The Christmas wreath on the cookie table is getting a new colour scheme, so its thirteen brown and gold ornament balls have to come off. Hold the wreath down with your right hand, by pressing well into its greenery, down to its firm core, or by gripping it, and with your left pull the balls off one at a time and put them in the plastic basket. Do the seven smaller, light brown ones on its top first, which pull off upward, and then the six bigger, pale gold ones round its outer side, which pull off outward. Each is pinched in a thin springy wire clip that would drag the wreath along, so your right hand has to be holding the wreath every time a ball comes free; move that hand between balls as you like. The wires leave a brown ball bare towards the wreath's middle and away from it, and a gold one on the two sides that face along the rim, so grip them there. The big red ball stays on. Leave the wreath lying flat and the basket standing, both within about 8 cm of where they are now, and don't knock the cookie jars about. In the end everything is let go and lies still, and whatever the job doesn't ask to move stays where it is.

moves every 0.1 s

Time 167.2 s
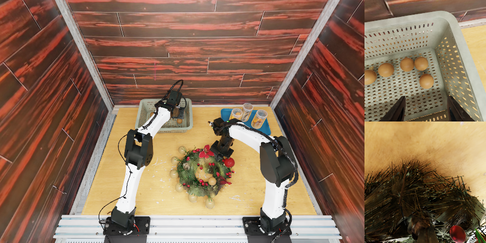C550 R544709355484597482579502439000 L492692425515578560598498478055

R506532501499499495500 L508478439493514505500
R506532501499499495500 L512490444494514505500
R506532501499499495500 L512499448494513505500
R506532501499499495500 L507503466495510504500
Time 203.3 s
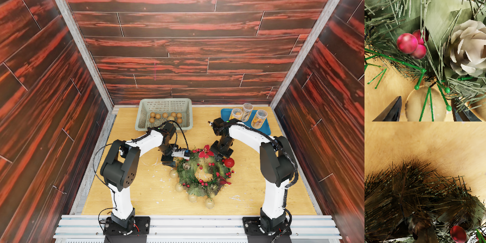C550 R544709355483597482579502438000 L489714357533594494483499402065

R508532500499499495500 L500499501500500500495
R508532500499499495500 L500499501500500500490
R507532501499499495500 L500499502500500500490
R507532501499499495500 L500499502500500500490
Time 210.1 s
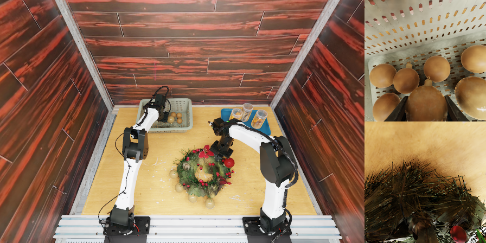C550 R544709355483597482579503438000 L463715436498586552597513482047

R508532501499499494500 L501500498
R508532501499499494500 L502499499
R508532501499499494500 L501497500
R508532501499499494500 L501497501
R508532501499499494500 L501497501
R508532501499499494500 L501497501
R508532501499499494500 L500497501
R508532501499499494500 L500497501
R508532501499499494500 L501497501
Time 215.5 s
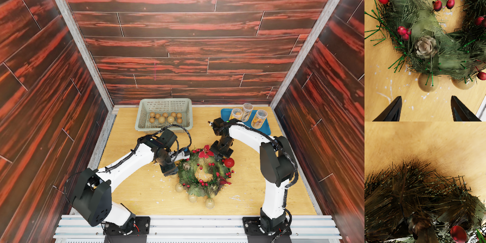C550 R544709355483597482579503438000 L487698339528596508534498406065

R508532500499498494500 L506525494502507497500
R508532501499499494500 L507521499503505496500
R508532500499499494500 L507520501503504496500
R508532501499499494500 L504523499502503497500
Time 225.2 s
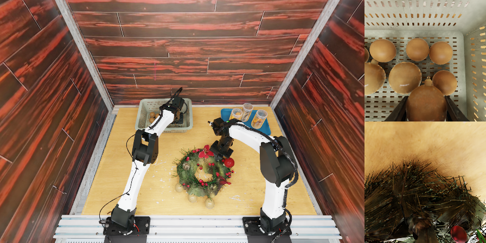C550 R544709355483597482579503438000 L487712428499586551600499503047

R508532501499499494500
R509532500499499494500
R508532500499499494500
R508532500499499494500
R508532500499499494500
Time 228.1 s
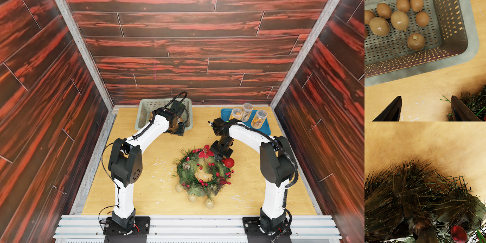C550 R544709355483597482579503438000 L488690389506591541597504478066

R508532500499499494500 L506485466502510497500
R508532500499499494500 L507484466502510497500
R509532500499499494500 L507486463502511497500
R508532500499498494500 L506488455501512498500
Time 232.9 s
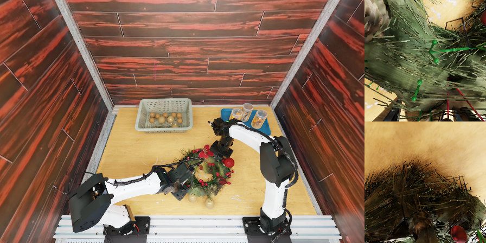C550 R544709355483597482579503438000 L496714322523595523569500428066

R509532500499498494500
R509532500499499494500
R508532500499499494500
R509532500499499494500 L499500500500500500495
R509532500499499494500 L500500500500500500495
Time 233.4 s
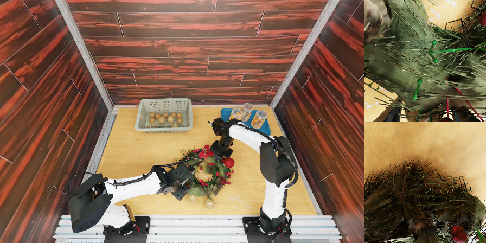C550 R544709355483597482579503438000 L496714322524594523569500428063

R509532500499499494500 L499500500500500500490
R509532500499499494500 L500500500500500500490
R509532500499499494500 L500501500500500500490
R509532500499499494500 L500501499500500500490
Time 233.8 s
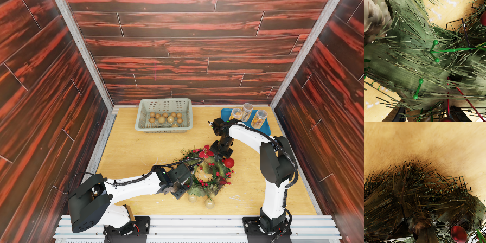C550 R544709355483597482579503438000 L495714322523594523570501428049

R509532500499499494500 L500501499500500500490
R508532500499499494500 L500500499500500500490
R509532500499499494500 L500500500500500500495
R509532500499499494500 L500500500500500500495
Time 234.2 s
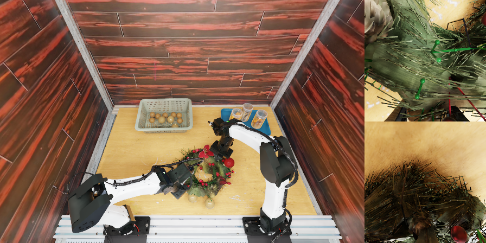C550 R544709355483597482579503438000 L495714322523594524570501428047

R509532500499499494500 L493498494500500500495
R509532500499499494500 L487495489500500500505
R509532500499499494500 L479485484
R509532500499499494500 L475476480
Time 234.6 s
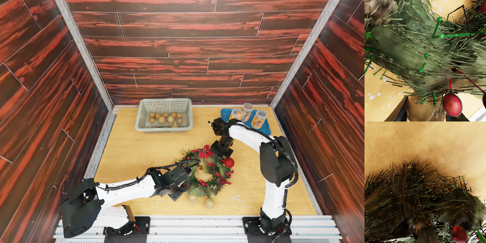C550 R544709355483597482579503438000 L492711319525594524570500428047

R509532500499499494500 L482458487499498502500
R509532500499499494500 L487445494500495503500
R509532501499499494500 L488439510500492505500
R509532501499499494500 L484438522500490506500
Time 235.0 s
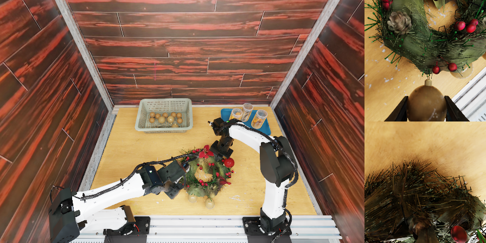C550 R544709355483597482579503438000 L491693319527593526573498431047

R509532501499499494500 L476457531500489508500
R509532500499499494500 L473476536499490509500
R509532501499499494500 L474491536499493510500
R509532501499499494500 L482496525499497508500
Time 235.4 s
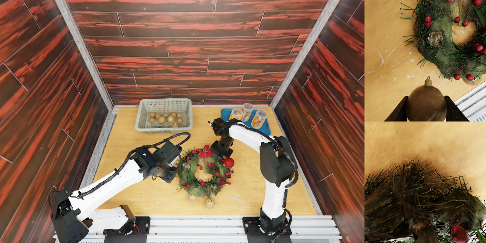C550 R544709355483597482579503438000 L484684330519594529582501443047

R509532501499499494500 L487495528500498506500
R509532500499499494500 L487496534501497504500
R509532500499499494500 L485497543502494504500
R509532500499499494500 L490498534502497503500
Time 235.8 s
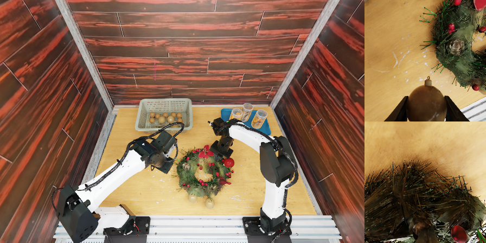C550 R544709355483597482579503438000 L478684340513595529586504449047

R509532501499499494500 L493496536503497502500
R509532500499499494500 L493495541503496502500
R509532501499499494500 L490495549504494502500
R509532501499499494500 L493496539503496502500
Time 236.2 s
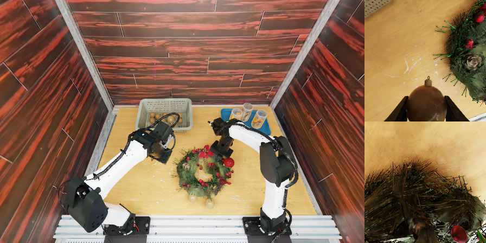C550 R544709355483597482579503438000 L475684351510595530589505456047

R509532500499498494500 L492496538504496502500
R509532500499499494500 L490495541504495502500
R509532501499499494500 L487495550504493503500
R509532500499499494500 L489497541503494503500
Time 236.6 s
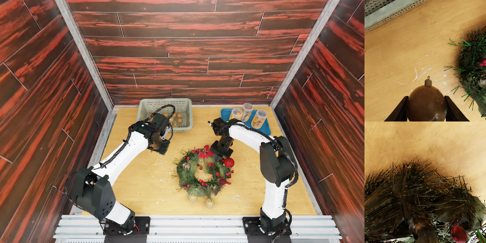C550 R544709355483597482579503438000 L472684362507595532592506462047

R509532500499499494500 L489498540503494503500
R509532500499499494500 L487498541503494504500
R509532500499499494500 L484497549504492504500
R509532501499499494500 L486499539503494504500
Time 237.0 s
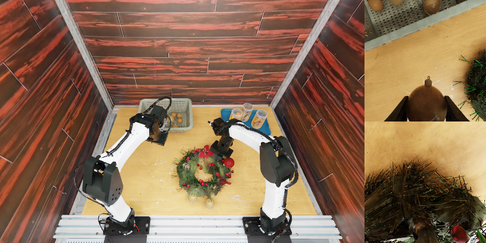C550 R544709355483597482579503438000 L468684373503594534595507470047

R509532500499499494500 L485500538503494504500
R509532500499499494500 L485499541503493505500
R509532500499499494500 L482499549503491505500
R509532500499499494500 L484501538501493505500
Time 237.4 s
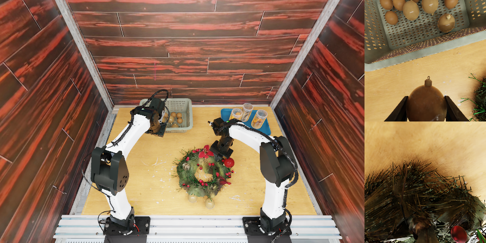C550 R544709355483597482579503438000 L465683386500593537597510477047

R509532501499499494500 L483503534500493505500
R509532500499499494500 L482503535500492505500
R509532500499499494500 L480502543500491504500
R509532500499499494500 L482504533500492504500
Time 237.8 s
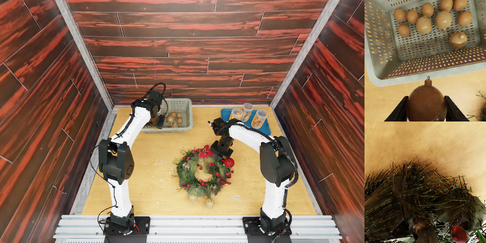C550 R544709355483597482579503438000 L462682397496592539598511484047

R509532500499499494500 L481508532499492504500
R509532501499499494500 L481511532498492505500
R509532500499499494500 L480512541499491505500
R509532500499499494500 L481514531498492505500
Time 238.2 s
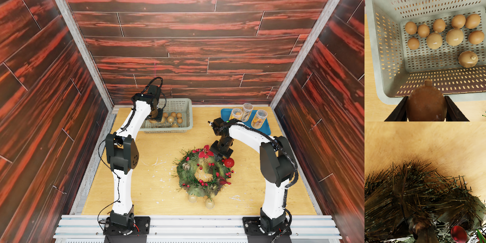C550 R544709355483597482579503438000 L458683409492591540599512491047

R509532501499499494500 L481522525498493504500
R509532501499499494500 L482528524499493504500
R509532500499499494500 L481532531502492504500
R509532500499499494500 L484527527502493504500
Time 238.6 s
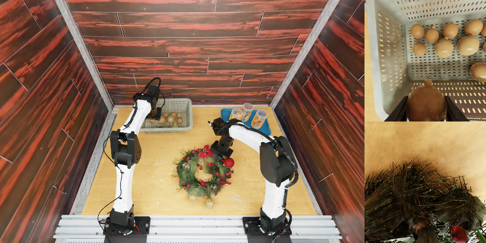C550 R544709355483597482579503438000 L454691415489592538599514497047

R509532500499499494500 L486532524501495504500
R509532500499499494500 L489533522501496503500
R509532501499499494500 L489536522501497503500
R509532500499499494500 L490532519500497503500
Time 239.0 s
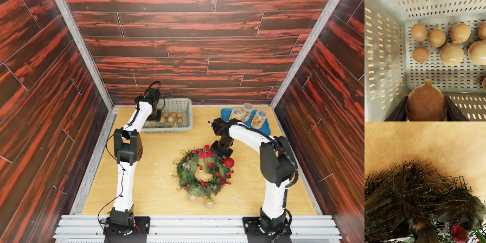C550 R544709355483597482579503438000 L453700420487592536599514499047

R509532500499499494500 L490530516501497503500
R509532501499499494500 L491526515501498503500
R509532500499499494500 L491524514502498503500
R509532501499499494500 L490526511501498503500
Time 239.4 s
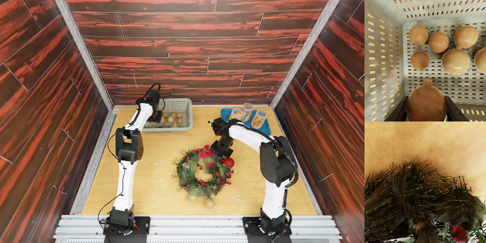C550 R544709355483597482579503438000 L452704423487592538599514501047

R509532500499499494500 L490526508499498503500
R509532500499498494500 L491525507499499503500
R509532500499499494500 L491524507499499503500
R509532500499499494500 L492523507499499503500
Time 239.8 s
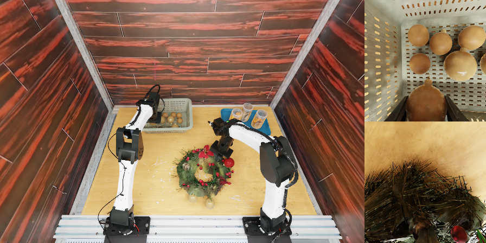C550 R544709355483597482579503438000 L451708424487591538599514501047

R509532500499499494500 L492523506499499503500
R509532500499499494500 L492525505498499503500
R509532500499499494500 L492522504498499503500
R509532500499499494500 L492520503498499503500
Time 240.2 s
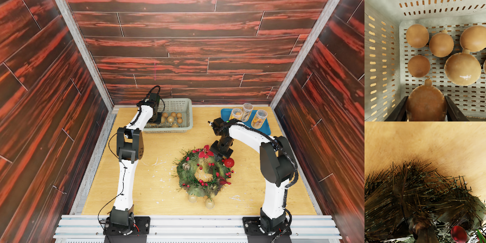C550 R544709355483597482579503438000 L451710424487591538599514501047

R509532500499499494500 L492517503499499503500
R509532500499499494500 L492515503499499503500
R509532500499499494500 L492515502498499503500
R509532500499499494500 L492513502499499503500
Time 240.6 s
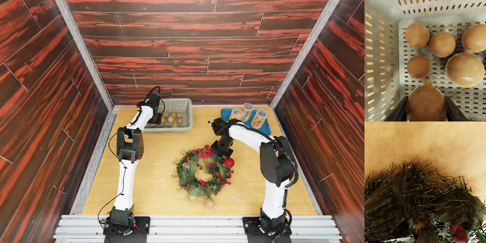C550 R544709355483597482579503438000 L451712425486592538599514502047

R509532500499499494500 L493512502499500503500
R509532501499499494500 L495507502
R509532500499499494500 L497503501
R509532500499499494500
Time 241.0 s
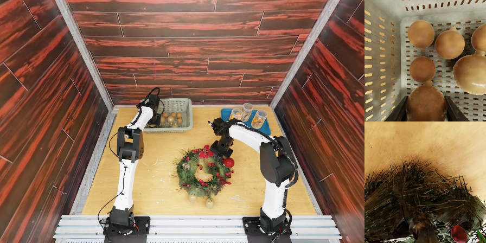C550 R544709355483597482579503438000 L449714425484591537599516502047

R509532500499499494500
R509532500499499494500
R509532500499499494500
R509532500499499494500 L501502499
R509532500499499494500 L501502499
R509532500499499494500
R509532500499499494500
R509532500499499494500
R509532500499499494500
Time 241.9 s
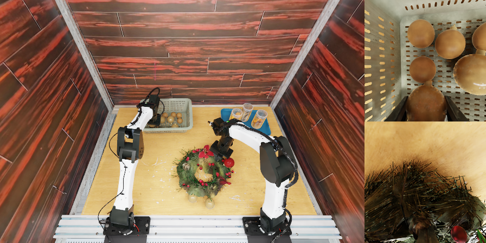C550 R544709355483597482579503438000 L449714425484591537599517502047

R509532500499499494500
R509532500499499494500 L501500500500500500514
R509532500499499494500 L501500500500500500511
R509532500499499494500 L501500500500500500506
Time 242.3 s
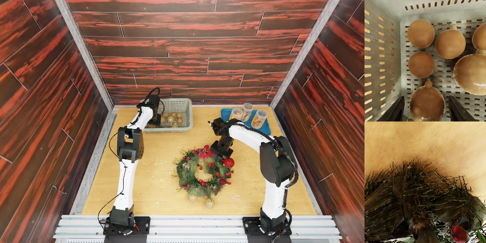C550 R544709355483597482579503438000 L449714425484591537599517502058

R509532500499499494500
R509532500499499494500
R509532500499499494500
R509532500499499494500 L501489498
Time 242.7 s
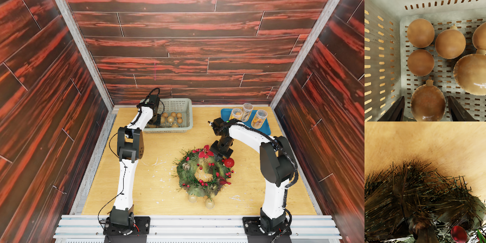C550 R544709355483597482579503438000 L449714425484591537599517502058

R509532500499499494500 L502479496
R509532500499499494500 L503463492501500500500
R509532500499499494500 L504446490504500499500
R509532500499499494500 L509430481505500499508
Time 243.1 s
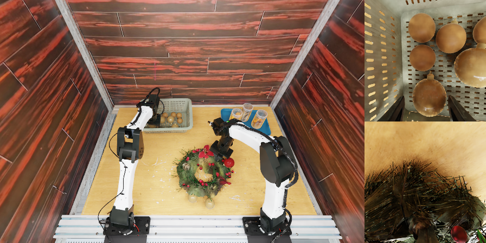C550 R544709355483597482579503438000 L449712423483592534598517501059

R509532500499499494500 L515414473506502498508
R509532500499499494500 L513424477506501498505
R509532500499499494500 L515441471503501498500
R509532500499499494500 L514461464499501498500
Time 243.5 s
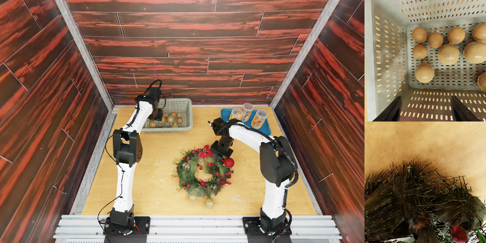C550 R544709355483597482579503438000 L454694417486591539599516499065

R509532500499499494500 L517471456496501498500
R509532500499499494500 L514472464
R509532500499499494500 L517469466501501497500
R509532500499499494500 L517471464503501497500
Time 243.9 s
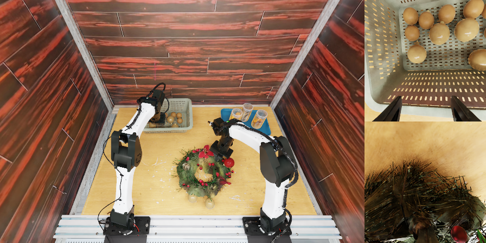C550 R544709355483597482579503438000 L459693406486593533598517495065

R509532500499499494500 L520475458503501496500
R509532500499499494500 L518475470505501496500
R509532500499499494500 L519474473506501495500
R509532500499499494500 L519476472506500495500
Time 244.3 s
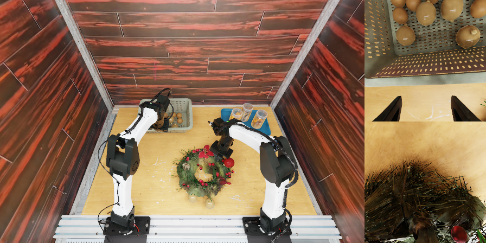C550 R544709355483597482579503438000 L465691394488594532598516491065

R509532500499499494500 L521479463505501495500
R509532500499499494500 L518478471505500495500
R509532500499499494500 L519478472506501495500
R509532500499499494500 L519479471506501495500
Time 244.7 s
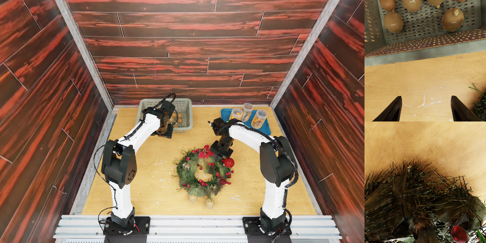C550 R544709355483597482579503438000 L471691384490594532598514488065

R509532500499499494500 L520482463504501495500
R509532500499499494500 L516481471504500495500
R509532500499499494500 L517480471505500495500
R509532500499499494500 L517483468504500495500
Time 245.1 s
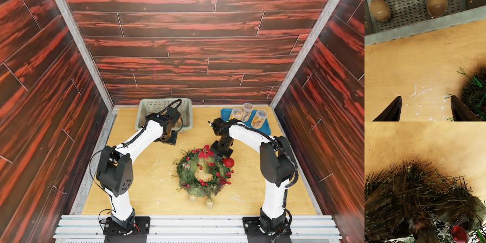C550 R544709355483597482579503438000 L477690374493594532598512485065

R509532500499499494500 L518484461503500495500
R509532500499499494500 L515483470504500496500
R509532500499499494500 L514483470504500496500
R509532500499499494500 L514485467503500496500
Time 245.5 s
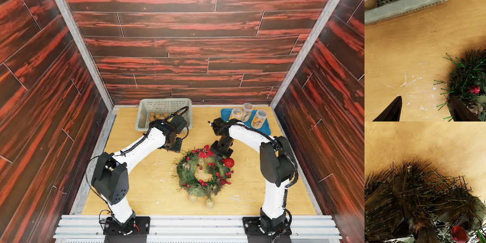C550 R544709355483597482579503438000 L483689363496594533598510481065

R509532500499499494500 L516487461502500496500
R509532500499499494500 L513486469502500496500
R509532500499499494500 L511486468502499496500
R509532500499499494500 L510487465502499497500
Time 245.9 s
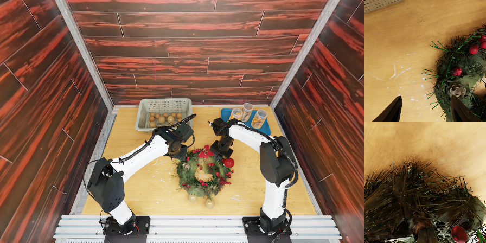C550 R544709355483597482579503438000 L490689353500594533597508478065

R509532500499499494500 L512488459501499497500
R509532500499499494500 L510488466501499497500
R509532500499499494500 L508488468501498497500
R509532500499499494500 L508489466501498497500
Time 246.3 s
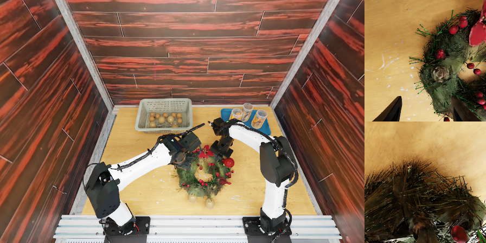C550 R544709355483597482579503438000 L496688343502594533597506475065

R509532500499499494500 L511489460501499498500
R509532500499499494500 L508489467
R509532500499499494500 L506489468501498497500
R509532500499499494500 L506490467501497497500
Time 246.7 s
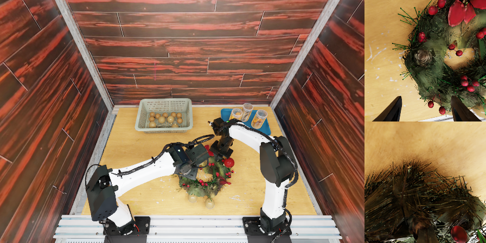C550 R544709355483597482579503438000 L502688332505595532596505472065

R509532500499499494500 L509490462501498497500
R509532500499499494500 L506490469501498498500
R509532500499499494500 L504497472501497498500
R509532500499499494500 L505503472501497498500
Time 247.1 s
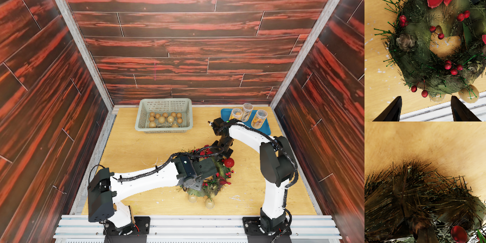C550 R544709355483597482579503438000 L507689321507594532595503469065

R509532500499499494500 L508509468501498498500
R509532500499499494500 L506506475
R509532500499499494500 L504516486501497498500
R509532500499499494500 L503527492501497498500
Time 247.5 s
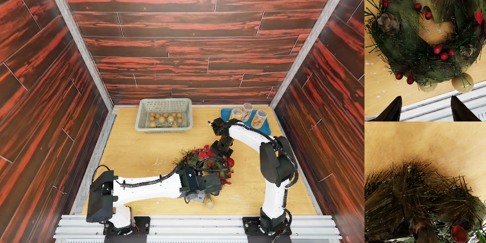C550 R544709355483597482579503438000 L510694312508595531595502468065

R509532500499499494500 L502536493
R509532500499499494500 L504527494
R509532500499498494500 L506520498502498496500
R509532500499499494500 L506515501502498495500
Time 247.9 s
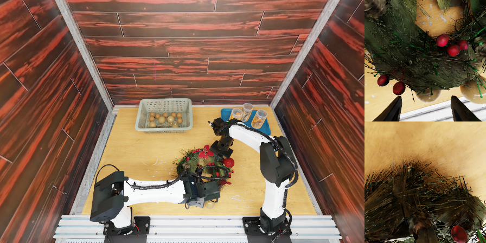C550 R544709355483597482579503438000 L510704310507595531595503469065

R509532500499499494500 L503516502502498497500
R509532500499499494500 L502515502
R509532500499499494500 L502512502
R509532500499499494500 L501508502
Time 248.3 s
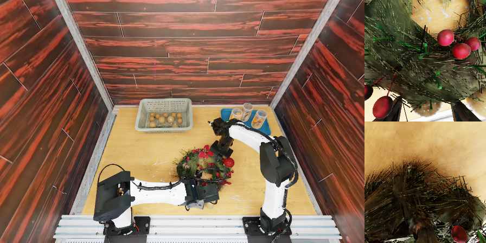C550 R544709355483597482579503438000 L510710310508595531595502469065

R509532500499499494500 L500506501
R509532500499499494500 L499505501
R509532500499499494500 L498506501
R509532500499499494500 L498506501
